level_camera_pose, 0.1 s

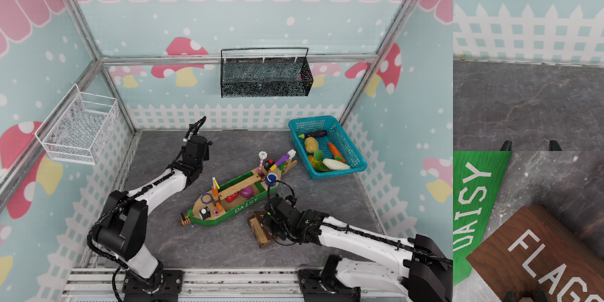R 145 797 300, -32 86 40, 74 49 -47, 14. L -128 676 582, -10 42 90, 100 4 9, 24. Camera 886, 0 78 63, 100 0 0
R536699325468586540574549453014 L468669396490542590600504509024

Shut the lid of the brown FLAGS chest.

R536700327487586549579539452000
